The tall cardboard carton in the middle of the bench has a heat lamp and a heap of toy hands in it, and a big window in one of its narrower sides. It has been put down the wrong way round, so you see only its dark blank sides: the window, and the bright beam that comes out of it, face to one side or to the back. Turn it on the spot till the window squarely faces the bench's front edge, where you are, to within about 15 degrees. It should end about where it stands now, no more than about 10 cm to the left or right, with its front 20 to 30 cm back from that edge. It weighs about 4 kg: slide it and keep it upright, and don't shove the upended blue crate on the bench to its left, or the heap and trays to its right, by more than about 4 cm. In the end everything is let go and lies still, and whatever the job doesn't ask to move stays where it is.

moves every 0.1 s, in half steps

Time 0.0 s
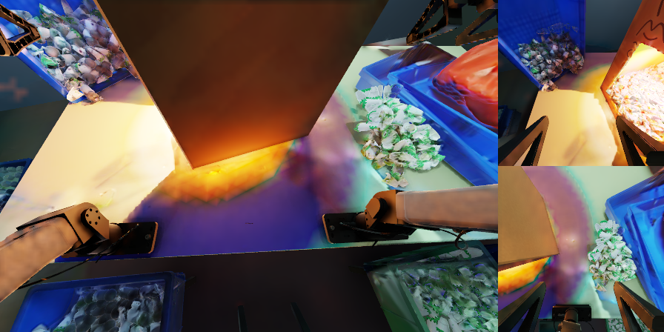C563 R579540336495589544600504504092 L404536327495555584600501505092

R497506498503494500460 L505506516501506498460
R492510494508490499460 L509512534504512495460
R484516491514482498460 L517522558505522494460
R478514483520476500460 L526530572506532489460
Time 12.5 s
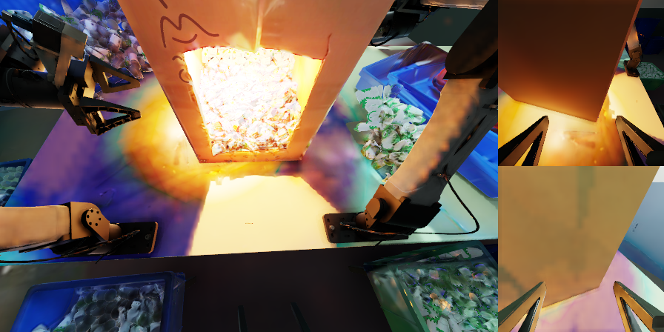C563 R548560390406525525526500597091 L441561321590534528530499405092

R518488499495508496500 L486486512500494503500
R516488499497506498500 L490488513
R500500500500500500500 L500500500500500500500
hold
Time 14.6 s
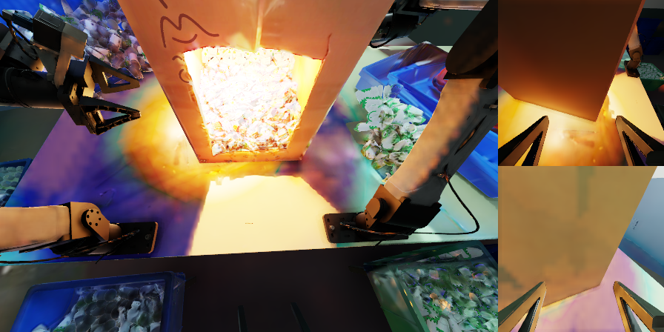C563 R549561390407526525526501596091 L441561321590534528530498405092

done
